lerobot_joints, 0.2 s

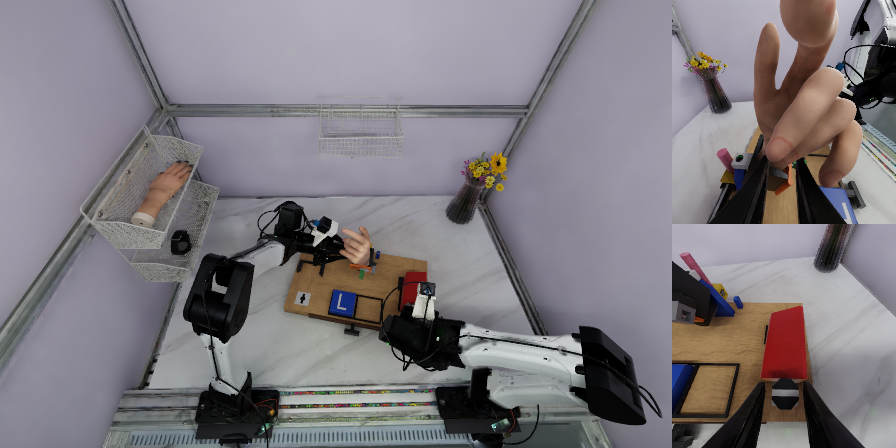R joints 66 68 36 -41 54 70, 209 -165 118, 80 -18 -58, -21 -98 0, 37. L joints -17 108 68 4 79 36, 347 22 197, -14 -98 -11, -99 15 -1, 28. Camera -119 71 883, 63 -2 -77, -2 -100 1
{"right_j1.pos": 66.2, "right_j2.pos": 68.0, "right_j3.pos": 36.2, "right_j4.pos": -41.1, "right_j5.pos": 53.8, "right_j6.pos": 70.1, "right_grip.pos": 39, "left_j1.pos": -17.0, "left_j2.pos": 108.4, "left_j3.pos": 68.4, "left_j4.pos": 3.8, "left_j5.pos": 78.7, "left_j6.pos": 36.3, "left_grip.pos": 29}

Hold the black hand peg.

{"right_j1.pos": 66.0, "right_j2.pos": 67.8, "right_j3.pos": 35.7, "right_j4.pos": -40.8, "right_j5.pos": 53.4, "right_j6.pos": 70.4, "right_grip.pos": 38, "left_j1.pos": -17.0, "left_j2.pos": 108.7, "left_j3.pos": 68.0, "left_j4.pos": 4.4, "left_j5.pos": 78.0, "left_j6.pos": 35.9, "left_grip.pos": 29}
